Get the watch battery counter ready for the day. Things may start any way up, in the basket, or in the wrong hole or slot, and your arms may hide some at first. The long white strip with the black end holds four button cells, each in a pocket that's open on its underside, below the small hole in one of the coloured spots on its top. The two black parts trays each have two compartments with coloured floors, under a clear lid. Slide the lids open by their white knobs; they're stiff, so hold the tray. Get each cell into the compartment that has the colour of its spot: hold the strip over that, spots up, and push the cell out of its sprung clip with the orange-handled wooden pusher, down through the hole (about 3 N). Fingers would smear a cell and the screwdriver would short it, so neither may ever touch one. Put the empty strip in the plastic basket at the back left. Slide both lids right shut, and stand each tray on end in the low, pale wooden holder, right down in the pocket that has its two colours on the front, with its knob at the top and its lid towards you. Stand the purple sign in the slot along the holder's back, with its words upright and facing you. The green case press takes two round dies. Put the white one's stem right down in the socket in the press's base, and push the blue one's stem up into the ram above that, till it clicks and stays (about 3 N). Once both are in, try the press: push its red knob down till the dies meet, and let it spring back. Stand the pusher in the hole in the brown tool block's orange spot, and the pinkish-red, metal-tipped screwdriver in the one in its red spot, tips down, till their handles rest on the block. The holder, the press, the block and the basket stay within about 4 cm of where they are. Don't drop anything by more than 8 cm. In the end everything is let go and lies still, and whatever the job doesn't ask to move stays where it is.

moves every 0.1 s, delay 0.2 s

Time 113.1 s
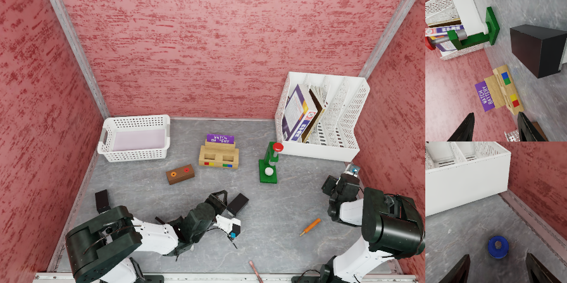C551 R634714373547549573584500446068 L514700349551533580462592486050

R504514505
R503512505
R503512505
R503513505
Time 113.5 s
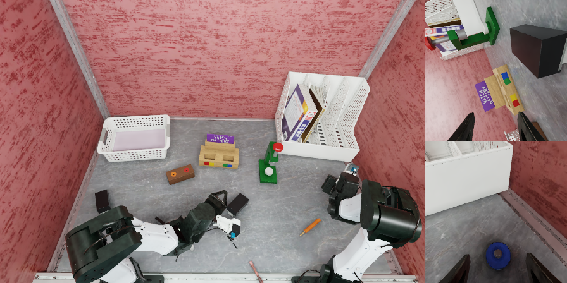C551 R636717376547549573584500446068 L514700349551533580462592486050

R503515503
R503515503
R502513502
R501511501
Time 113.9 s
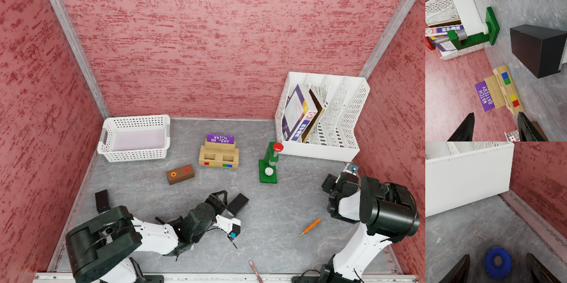C551 R637719378547549574584501446068 L514700349551533580462592486050

R500508500
R500509499
R499510498
R499510498
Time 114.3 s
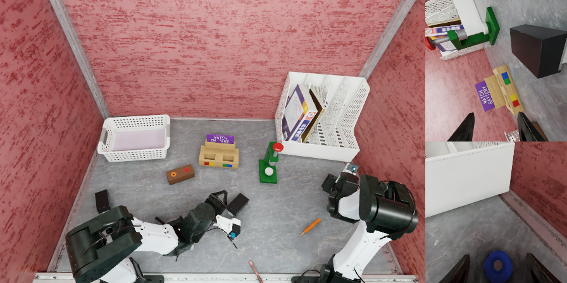C551 R637720378547548574584501446068 L514700349551533580462592486050

R499510498
R499510498
R499510498
R499510498
R499511497
R499510498
R499509498
R499507498
R499507498
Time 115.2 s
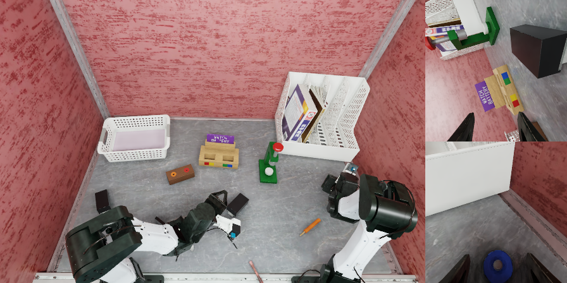C551 R637720378547549574584501446068 L514700349551533580462592486050

R499507498
R499507498
R499507498
R499506498
R500504499
R500502499
R500502499
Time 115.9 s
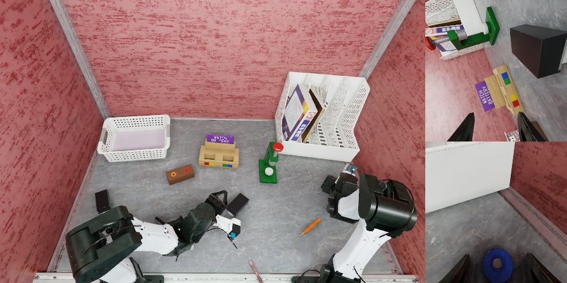C551 R637721378546550573584500446068 L514700349551533580462592486050

hold
R500502499
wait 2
R500502499
R500503499
R499503499
R499503499
R499502499500500500460
R499501499500500500460
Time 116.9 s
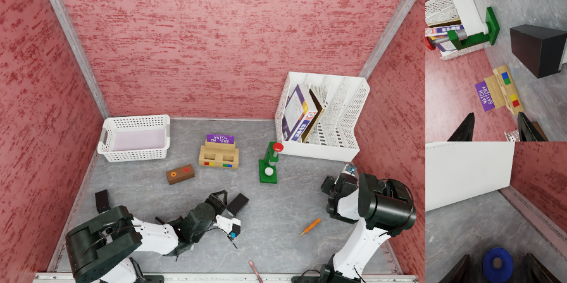C551 R637722378546550573584500447068 L514700349551533580462592486050

R499501499500500500460
R499501499500500500468
R499501499500500500468
R499501499500500500468
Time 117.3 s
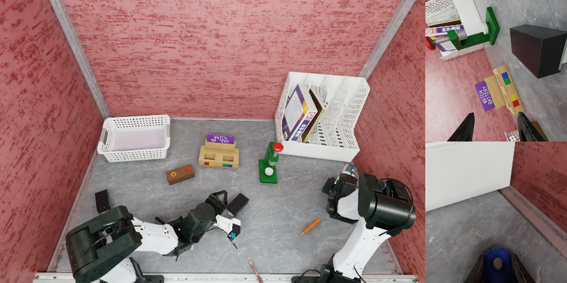C551 R637722378546550573585500447033 L514700349551533580462592486050

hold
R499501498
R499501498
R499501498
R499501498
R499501498
R499501498
R499501498
R499502498
R499502498
R499501499
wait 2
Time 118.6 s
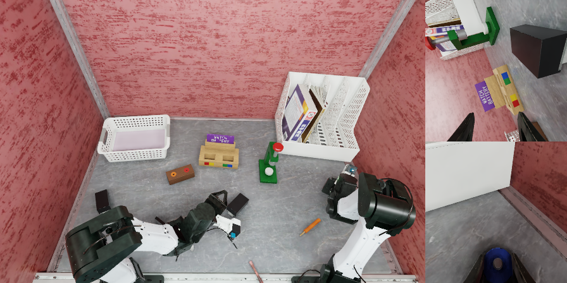C551 R637722378546549574585501447033 L514700349551533580462592486050

hold
R499502499
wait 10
R494490494499499501490 L508498493498507496500
R488479490499498501490 L516495486496514493500
R477471490497491501490 L515494486494519490500
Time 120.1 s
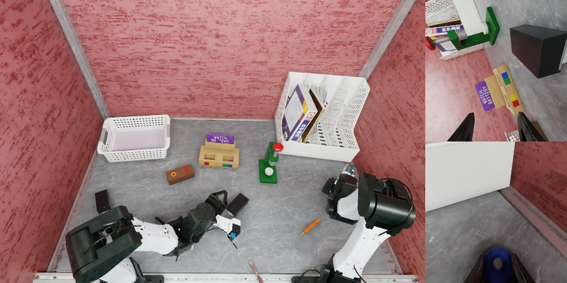C551 R637722378546549574585501447033 L514700349551533579462592486050

R467464496498484501490 L510494487494521488500
R469472500497483501490 L505497491495518490500
R463481496495480502490 L505497490494520490500
R459486492492477502490 L508494488494522488500
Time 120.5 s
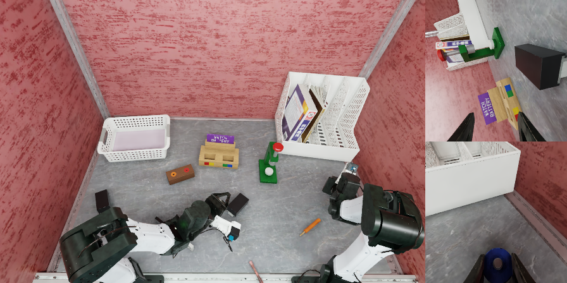C551 R632713375541549577588500452033 L516699346565532569468594487050

R465489493494480502490 L506494490496518490500
R462487493495478503490 L506494487496520489500
R457490490495476504490 L506496486495523489500
R464492492496480504490 L504498489495518491500
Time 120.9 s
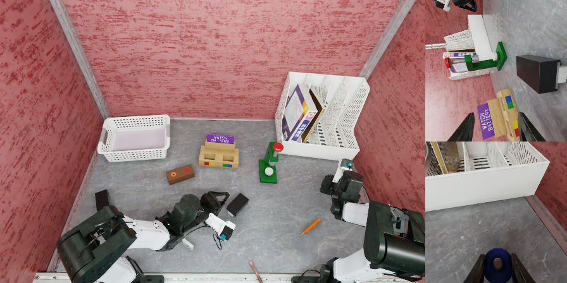C551 R623708374527553581595500469033 L517698345577529557474596486050

R459490490497479504490 L504500487494520491500
R456494488497477506490 L505500485494523490500
R462494489498480505490 L503501488495519492500
R460492488499478505490 L503500489495520491500
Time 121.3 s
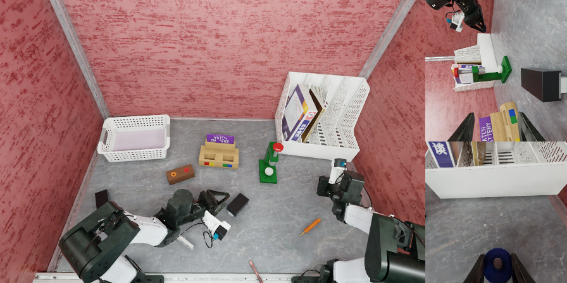C551 R613707372510557582599503486033 L517697343588524542481597485050

R455492487499476505490 L504495488495523489500
R461492489500480504490 L503495491496519491500
R458491487500478504490 L502499497496520490484
R456491486500476504490 L501503501496522489484
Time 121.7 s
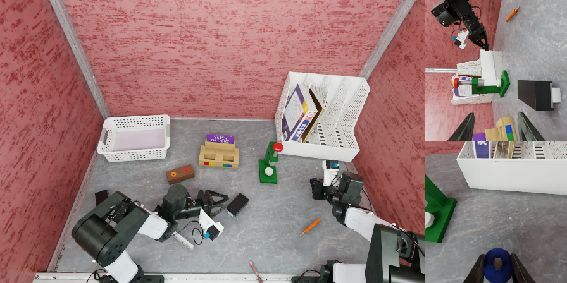C551 R603706369492559581600507505033 L517699342595519526486597481050

R462491487501480504490 L499506504496518491491
R459489487501478504490 L499501499498513494500
R456488485501476504490 L501494492501509495500
R462489487501479504490 L502495493501506497500
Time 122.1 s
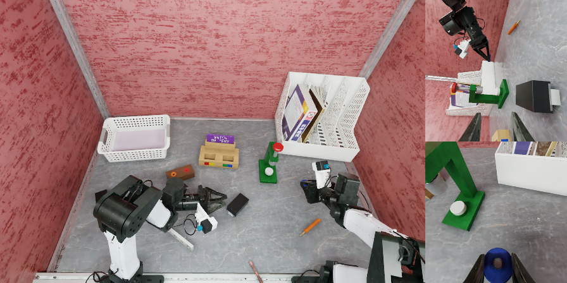C551 R593705366475559577597510523033 L516701345599512511491597478034

R459486487502478504490 L501500496499504499500
R457484487503477505490 L500503498498503500500
R461483490503480504490 L500504499
R460481490504479505490 L500504499
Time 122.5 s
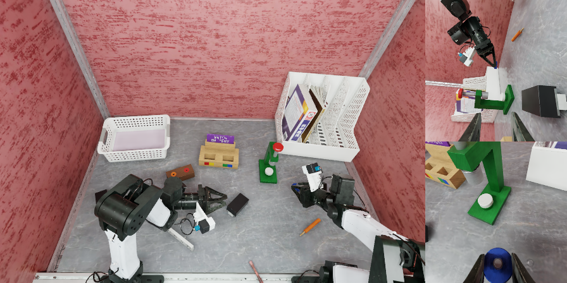C551 R582705361459559570590514541033 L517698343600508506493598481034

R457480490504478505490 L500504499
R462480492504480505490 L500504500
R460481490503479505490 L500505500
R458483488502478506490 L500505500
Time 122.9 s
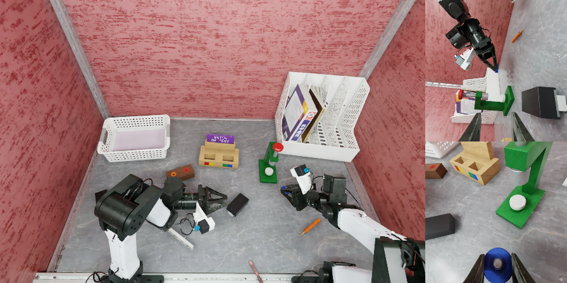C551 R571704358445558561580517557033 L517698343600508505493598481034

R461486488501480505490 L500505500
R460486487501479506490 L500505500
R458485486501478506490 L501505500
R463485488502480506490 L501504499
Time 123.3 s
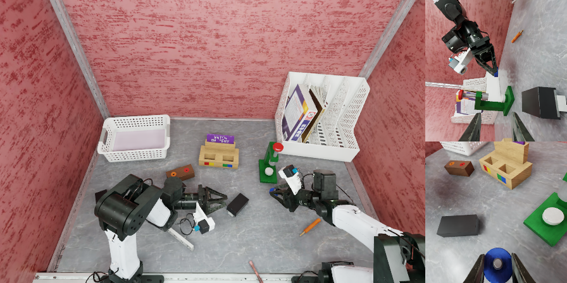C551 R560703355433555549568519571033 L517698343600508505493598481034

R460484487502479506490 L500503499
R459484486502478506490 L500502500
R463484488501480506490 L500502500
R463484487502480506490 L500502500
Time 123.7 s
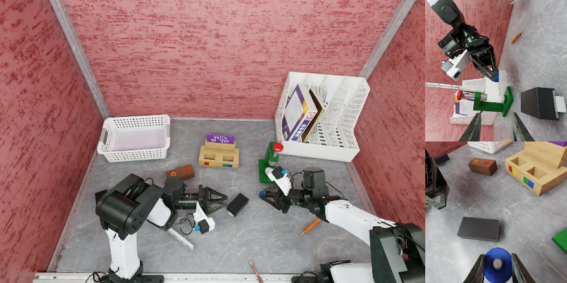C551 R549702351423553536553521582033 L517699343600508504493598480034

R465486486502480506490 L500503500
R464487485501480506490 L500502500
R474487489501485506490 L500502500
R479487491501487505490 L500503500
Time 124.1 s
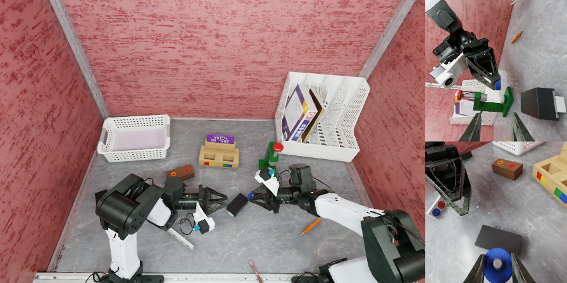C551 R538701348417551521536522591033 L517699343600508504493598480034

R480487492501488505490 L500503500
R479488492501488505490 L500503500
R481489492501489505490 L500502500
R484489492501490505490 L500502500
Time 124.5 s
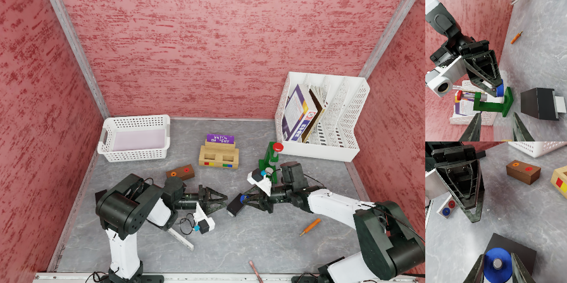C551 R532701346414549512526522594033 L517699343600508504493598480034

R485487494502491505490 L500502500
R485486495502491505490 L500502500
R485486495502491505490 L500502500
R487487496502492505490 L500502500
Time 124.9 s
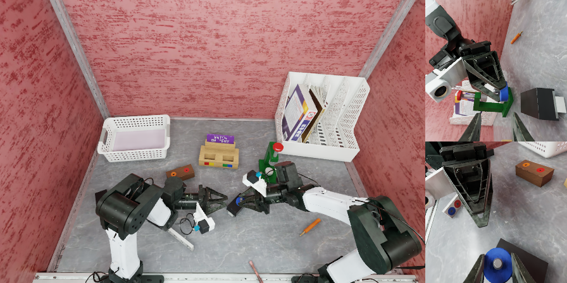C551 R529702345413549507520522595033 L517699343600508504493598480034

R490488496501493504490 L500502500
R492487496501495504490 L500503500
R493487497501495504490 L500502500
R494487496500496504490 L500502499
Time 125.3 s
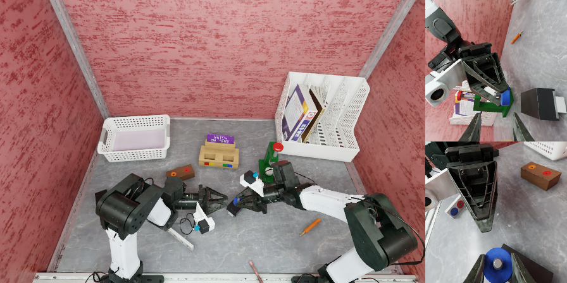C551 R526702344412548504516522596033 L517699343600508504493598480034

R494487497500496504490
R495487497500496504490
R495487497500496504490
R495488497500496504490
R495488497501496503490
R495488497501496503490
R495488497500496503490
R495488497500497503490
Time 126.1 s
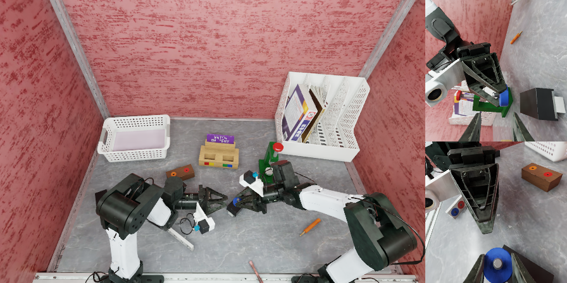C551 R526701344412548503515521597033 L517699343600508504493598479034

R495488497500497503490
R495488497500497503490
R495488497500497503490
R495488497500497503490
R495488497500497503490
R496489497500497503490
R497491498500498503490
R499494498
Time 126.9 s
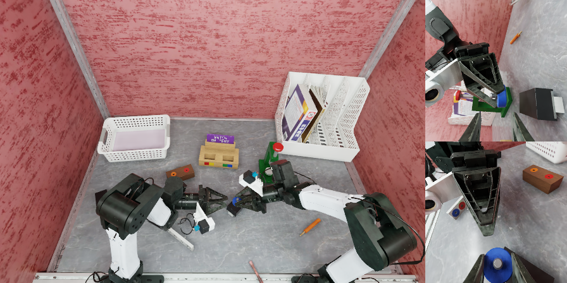C551 R525700344412547502514521597033 L517699342600508504493597479034

R499495498
R499496498
R500496499
R500496499
